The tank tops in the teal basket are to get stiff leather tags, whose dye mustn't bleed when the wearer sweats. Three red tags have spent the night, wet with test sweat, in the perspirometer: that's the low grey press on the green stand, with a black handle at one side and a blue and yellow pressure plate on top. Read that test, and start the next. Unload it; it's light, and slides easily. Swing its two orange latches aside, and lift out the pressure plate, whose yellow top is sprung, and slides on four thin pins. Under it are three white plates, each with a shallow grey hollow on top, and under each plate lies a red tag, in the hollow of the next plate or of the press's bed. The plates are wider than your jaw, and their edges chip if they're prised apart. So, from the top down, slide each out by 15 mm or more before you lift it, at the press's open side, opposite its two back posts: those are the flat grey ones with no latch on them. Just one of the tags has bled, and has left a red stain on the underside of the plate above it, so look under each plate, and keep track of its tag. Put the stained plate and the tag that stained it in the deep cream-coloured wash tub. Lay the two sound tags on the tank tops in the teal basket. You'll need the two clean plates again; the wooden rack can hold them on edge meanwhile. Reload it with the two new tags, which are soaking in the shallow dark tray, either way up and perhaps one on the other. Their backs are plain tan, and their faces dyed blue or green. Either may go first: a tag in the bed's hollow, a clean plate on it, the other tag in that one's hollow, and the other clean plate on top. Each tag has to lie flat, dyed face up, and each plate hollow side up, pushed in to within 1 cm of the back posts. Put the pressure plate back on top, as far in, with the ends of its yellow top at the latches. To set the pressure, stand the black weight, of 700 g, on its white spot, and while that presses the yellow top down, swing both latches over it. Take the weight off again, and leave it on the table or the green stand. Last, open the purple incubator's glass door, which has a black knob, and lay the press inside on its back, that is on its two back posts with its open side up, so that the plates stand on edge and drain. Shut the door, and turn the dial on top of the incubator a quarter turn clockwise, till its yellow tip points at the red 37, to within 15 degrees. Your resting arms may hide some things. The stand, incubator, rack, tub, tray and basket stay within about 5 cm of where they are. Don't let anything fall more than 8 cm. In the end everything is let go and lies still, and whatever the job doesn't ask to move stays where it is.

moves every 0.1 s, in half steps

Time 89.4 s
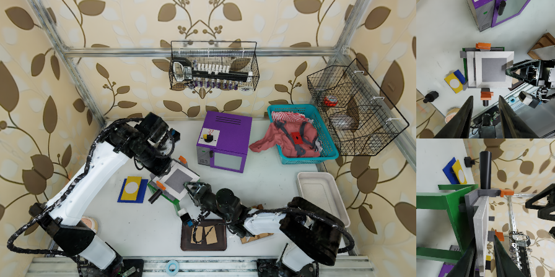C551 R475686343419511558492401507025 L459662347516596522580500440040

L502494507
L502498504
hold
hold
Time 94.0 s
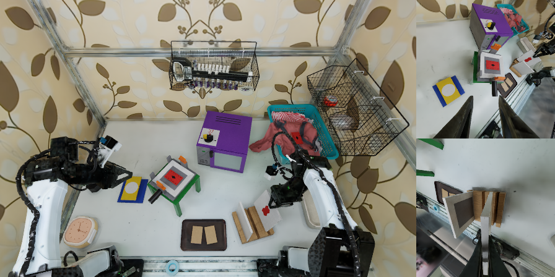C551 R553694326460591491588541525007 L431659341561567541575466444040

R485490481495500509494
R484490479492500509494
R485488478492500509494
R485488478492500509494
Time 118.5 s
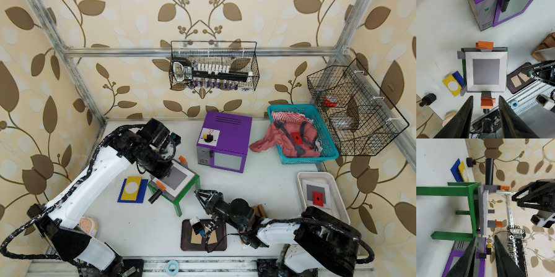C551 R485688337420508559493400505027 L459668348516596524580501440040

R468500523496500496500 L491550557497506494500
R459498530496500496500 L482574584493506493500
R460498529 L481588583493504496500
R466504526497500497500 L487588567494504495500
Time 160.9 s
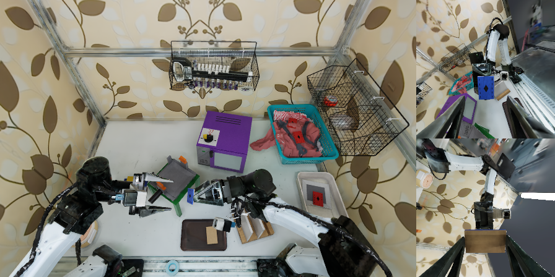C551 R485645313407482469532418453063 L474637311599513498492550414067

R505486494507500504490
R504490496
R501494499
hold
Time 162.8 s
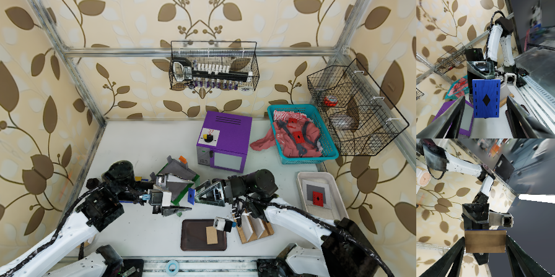C551 R486643312407481468533419451063 L487643313599511496491550414067

L500500500499498501460
L501500501500498500460
L501502501500500500479
L500500500500500500488
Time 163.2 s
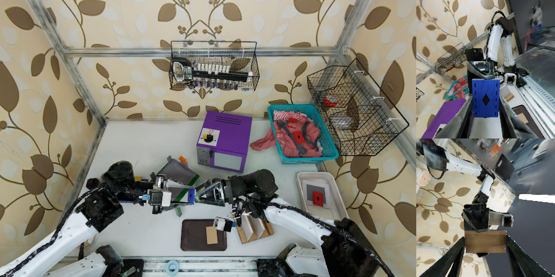C551 R486643312407481468533419451063 L487643313599511497492550414039

L500500500500500500488
L500500500500500500488
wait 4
R500502500500500500526
R500502500500500500526
R500502500500500500518
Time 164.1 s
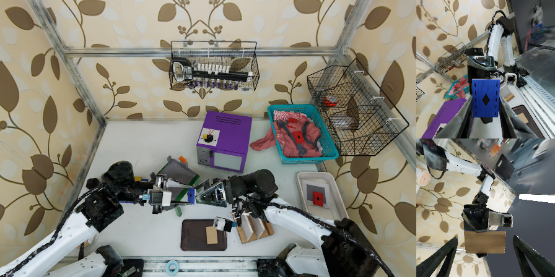C551 R486643312407481468533419451087 L487643313599511497492550414039

hold
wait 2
R515502495501496501500 L487502496497502503490
R534502490503494503500 L473506491492502506490
R556514492499494501500 L448522504477486517490
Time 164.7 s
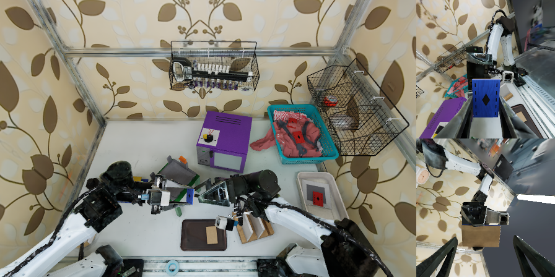C551 R489642313407480468534421449087 L485644313599513498493548412039

R572528493493494496500 L429536519462470527490
R570540510463506487496 L425548537452452537490
R561546526437516480500 L429554548444442544490
R544554529415524477492 L437558557443436548490
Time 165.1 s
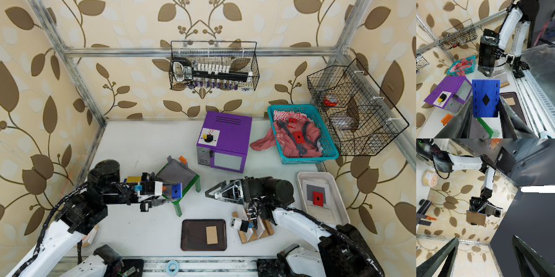C551 R498647315405480475529414457084 L475647318596525514505533406039

R530556535407528477494 L442562561443432553490
R523564543397534479490 L448562563444432555490
R521576554392540479493 L450562563445432558490
R525586556387546481491 L449560556446432556490
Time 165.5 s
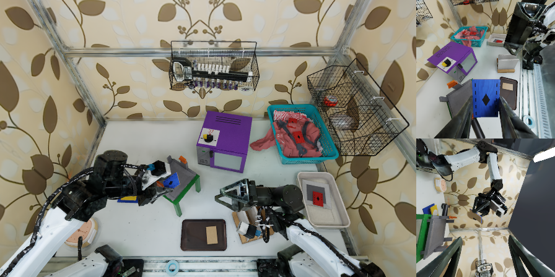C551 R505651317401483499517402492071 L469654329575557533533511406039

R526592554389548482494 L447554552447432555490
R531598552387552484490 L444554549449432553490
R532604551387554484493 L441548544450432549490
R537608545389558485490 L444544541453436549490
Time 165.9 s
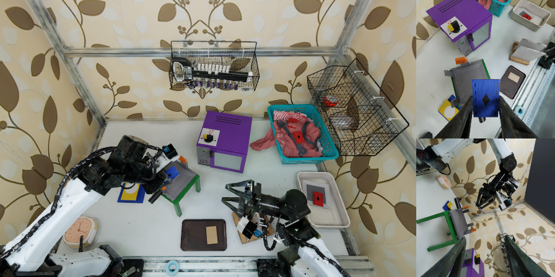C551 R509656321403490524516405525060 L465661338550579535557500418039

R543608539389558485493 L446542538454438547490
R549596526393558486490 L458534532462450541490
R553580519398560488494 L466528526470458535490
R556572507402560489491 L477516514481474523490
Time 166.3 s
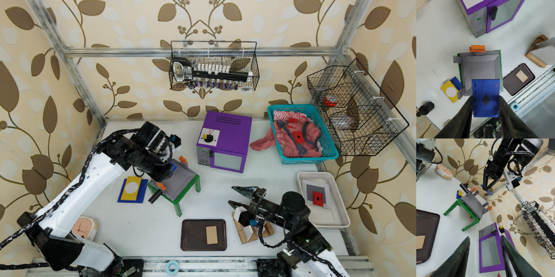C551 R516667324415516551525428565047 L461667347523594527577499436039

R559572500403560487493 L485508511488484516490
R564572496405562486490 L490502502492492509490
R565568491407562486494 L491498498495496506490
R560568490409560484491 L491500495496498504490
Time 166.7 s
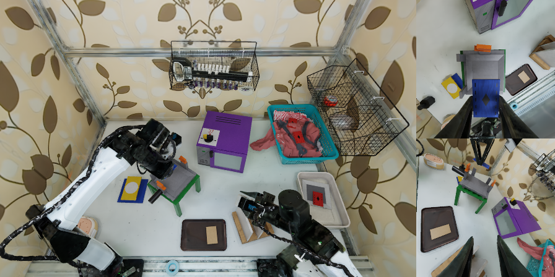C551 R523672324432544559542457580035 L461668348519595525580500440039

R559568486411560481494 L491498495496498504490
R555564485413560480493 L493498496496498504490
R551558479416560480500 L493498496
R549554479418562480500 L494500497
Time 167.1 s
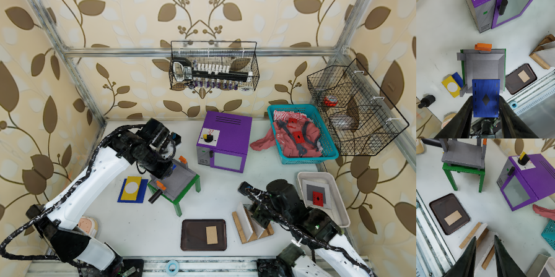C551 R530679323454573550562485577027 L460667348518595524580500440039

R546550477420564478500 L494502497
R544548475423564478500 L496502499
R543544474424566476500
R543540471430566476500
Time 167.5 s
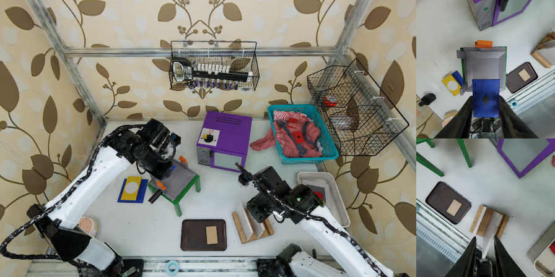C551 R535685322476593528582503558027 L460668347516596523580501441039

R541532470432566476500
R534526474442556477500
R529518478452548481500
R519512482465532487500
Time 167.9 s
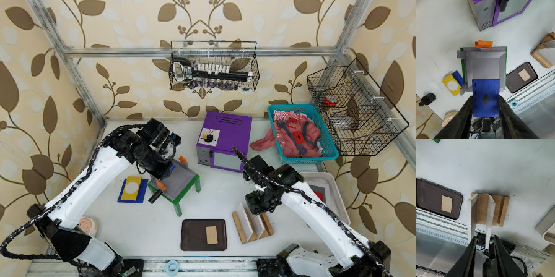C551 R539689322492600506594505533027 L460668347516596523580501441039

R512508487477522493500
R508504488486512495500
R505502488489506498500
R504502490491504498500
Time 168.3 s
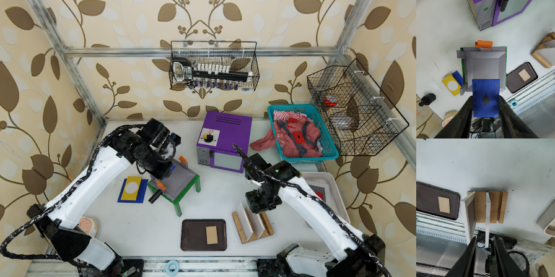C551 R540690322495600503596504527027 L460668347516596523580501441039

R502502489493504499500
R501502490493504499500
R501502490492502500500
R501502490493502499500
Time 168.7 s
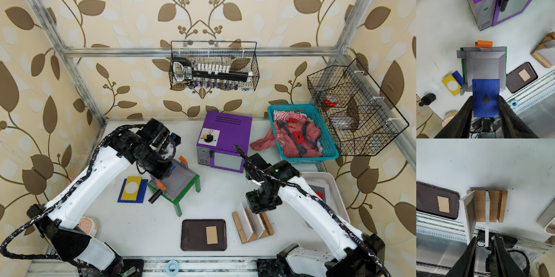C551 R540690321495600501596504526027 L460668347516596523580501441039

R501502493
R500500494
hold
hold
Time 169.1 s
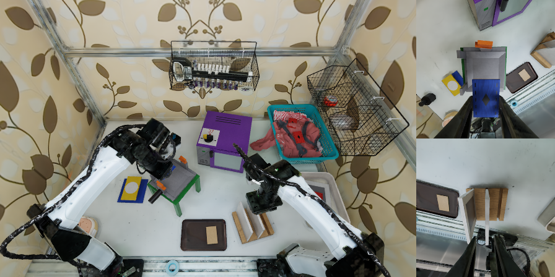C551 R540690320496600499597504525027 L460668347516596523580501441039

hold
hold
L508512512504500498490
L515522522506500497490
L526562537
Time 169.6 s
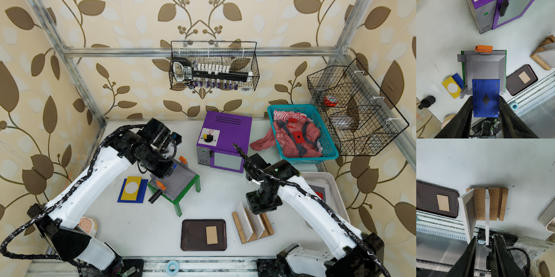C551 R540690320496600499597504525027 L461669349518595525580501440039

L529596545
L523610537497500503490
L515600528497500503490
L505568510499500501490
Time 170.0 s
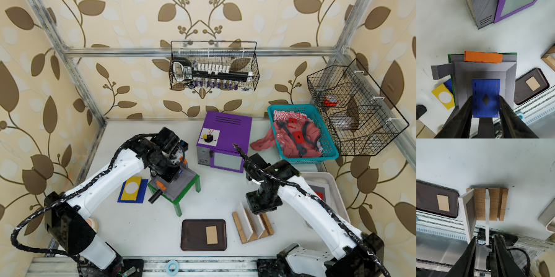C551 R540690320496600499597504525027 L464685353515596521580500440039

L497548497499500501490
L496528496
L494516495
L496506496
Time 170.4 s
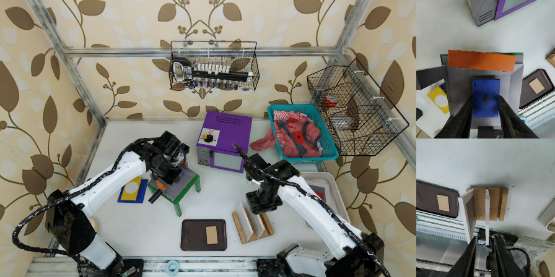C551 R540690320496600499597504525027 L464689353515596521580500440039

L494506495
L493508493
L493508493
L493506493
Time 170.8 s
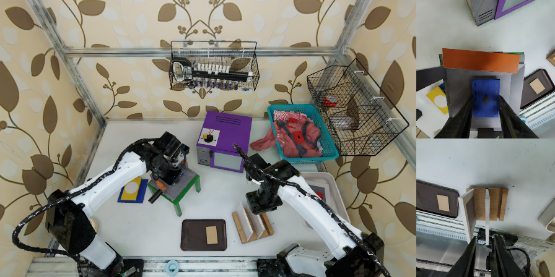C551 R540690320496600499597504525027 L464690353515597521580500440039

L494500495
L494502495
L496502496
L496502496
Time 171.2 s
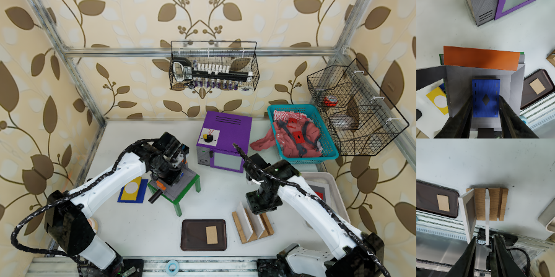C551 R540690320496600499597504525027 L464690353515596522580501440039

L496502496
L496500496
L496502496
L496500496
hold
R497514506502498504500 L499500499499500501515
R493528510502498507500 L499500499499500501515
R495550509502498507500 L500500500500500500511
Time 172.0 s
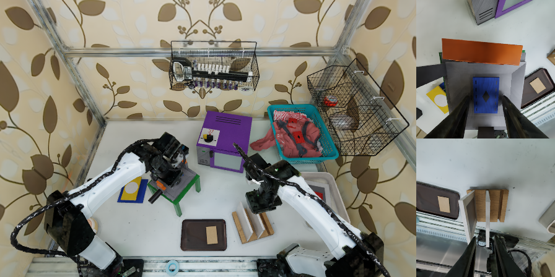C551 R540691321495600500597505525027 L463690352515597521580501440053

R497568503499498507500
R501562499499496504500 L497488497499500501500
R501546496500496503500 L491478489494500503500
R500524497500496503500 L488444484493500505500
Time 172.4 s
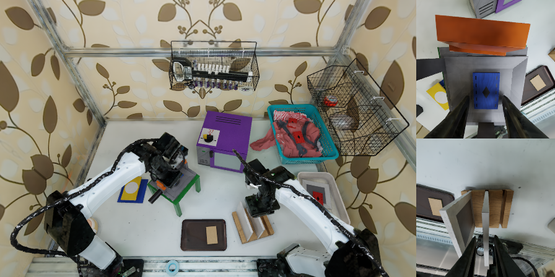C551 R540700321494600498597506524027 L462689350513598518580501440053

R503514494 L491414486494500503500
R502508491 L492392485500500500493
R504510490 L486394477500500500493
R504510490497496500473 L485416472499500501492
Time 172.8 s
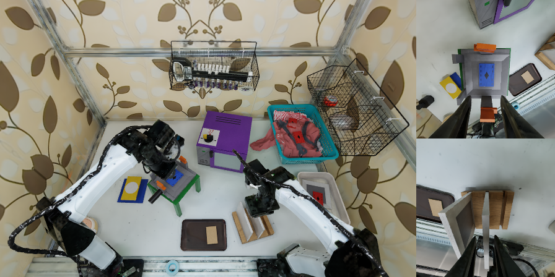C551 R540700321493600498597507524027 L461673350514597521581501441046

R504508490497496500473 L488426475501500499495
R504508490497496500491 L495446485503502497500
R504508490497498500494 L503458494504502496500
R506492484496498499494 L506474500504502496500
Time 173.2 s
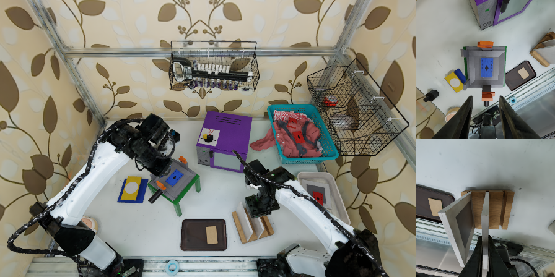C551 R540700321493600498597507525008 L459663347515596522581501441042

R512476478493498496494 L509484502504502496500
R512440490501492493494 L509490505
R513406504512486490493 L510490507504502496500
R505388539543468488493 L510490507504502496500
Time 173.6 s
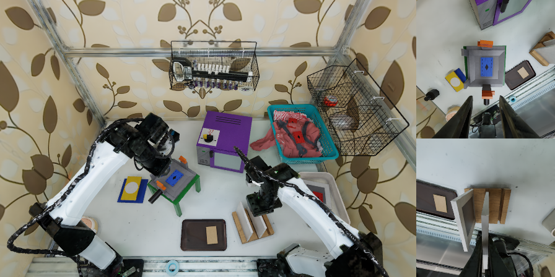C551 R540692321494600501596506528008 L459663346514597522581501441042

R501390564569452484493 L512490508504502496500
R485408570582440491493 L512490508504502496500
R467416578586434498493 L510492507
R443428580588430507493 L507498504
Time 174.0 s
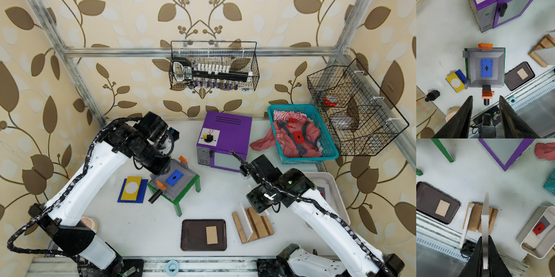C551 R538680328489594533583490555008 L459661347516596523581501441042

R428438578587428512493 L507502504
R421448566587428515493 L504502504
R412442560589426519493 L504502504
R404440542590424523493 L503502503
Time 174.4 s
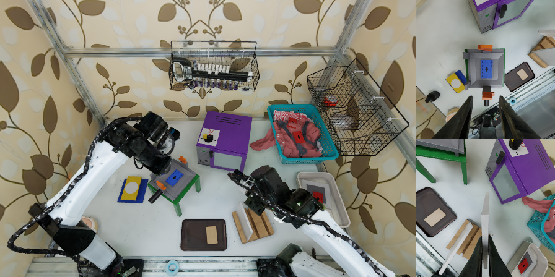C551 R530679333469577556561471574008 L459661348516596524581501441042

R399434530590424526493
R396436510592424527493
R396432495595426530493
R396426481596430531493
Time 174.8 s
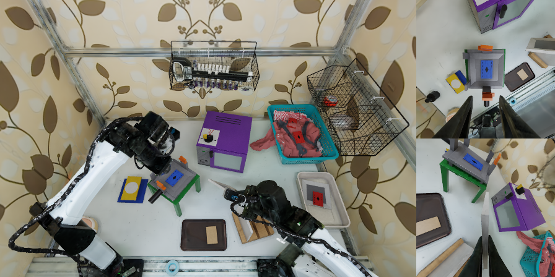C551 R519682332442553561535448578008 L459661348516596524581501441042

R397416471599436534493
R400386473601452535493
R406360479602466539493
R414366497582482537493
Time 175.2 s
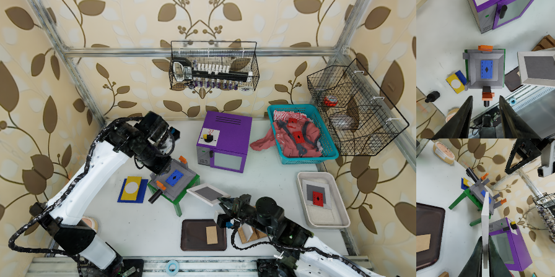C551 R504678326420524555519423561008 L459661348516596524581501441042

R424386515564494534493
R446426524538500527493
R463452523521502519493
R484460515514504518493
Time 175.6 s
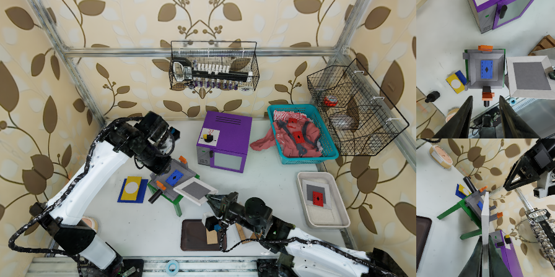C551 R495677328417516554517417552008 L459661348516596524581501441042

R492452509512504516493
R495452506512502516493
R496456504511502515493
R496456504511502515493
R496456504509502514493
R496456504509502514493
R496456504509502514493
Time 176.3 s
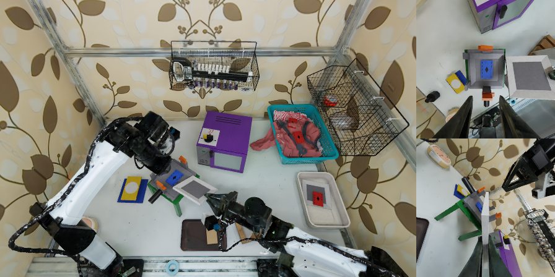C551 R495677328417515554518416551008 L459661348516596524581501441042

R496458504509502514493
R496462504508502512493
R496470502505502510493
R496480502502500507493
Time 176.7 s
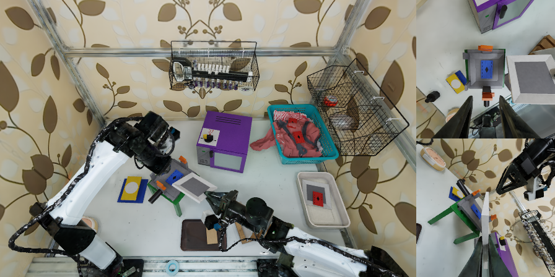C551 R494673329417509555523415548008 L459661348516596524581501441042

R499486501
R499492501
hold
hold
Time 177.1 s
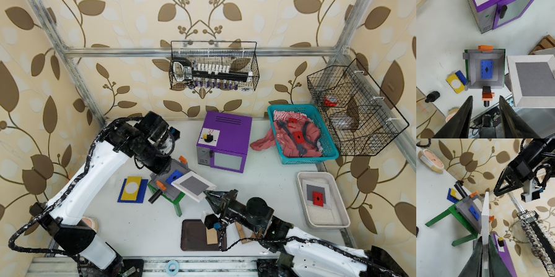C551 R494671329417507555524415547008 L459661348516596524581501441042

hold
hold
R490494507503500503493
R481490515506502508493
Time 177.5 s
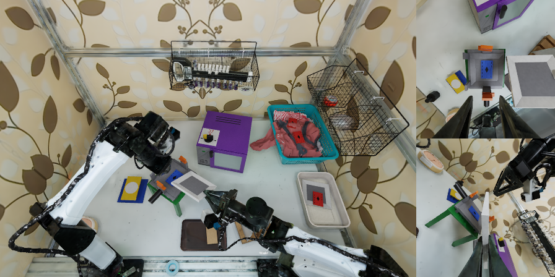C551 R493671329417507555525416548008 L459661348516596524581501441042

R464492527507502510493
R456492533507504510493
R454490539507504510493
R452488537509504511493
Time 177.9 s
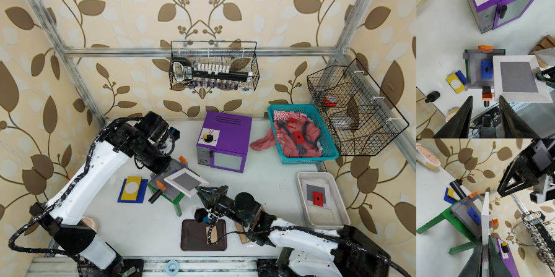C551 R486675335417507556525416548008 L459661348516596524581501441042

R453496536516504506493
R455506537521504500493
R470516527533502487493
R485522519546502477493
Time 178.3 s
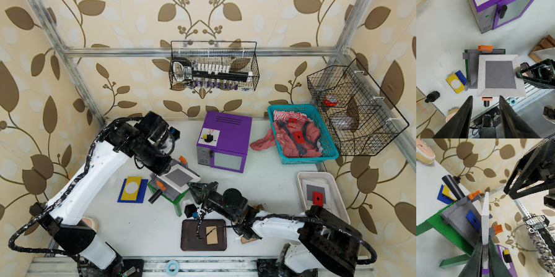C551 R478679340418506557523412541008 L459661348516596524581501441042

R498524511550502472493
R502528510550502470493
R504534504545502468493
R507538501541504467493
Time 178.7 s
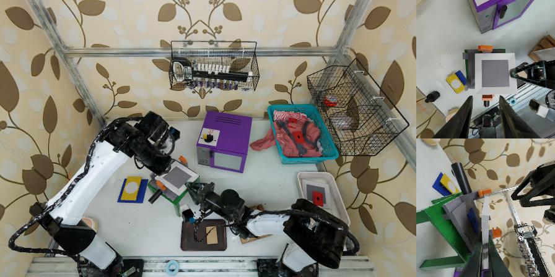C551 R477681342418503557511403521008 L459661348516596524581501441042

R510540498538504467493
R513546495535504467493
R513544495526504472493
R511542494517502478493
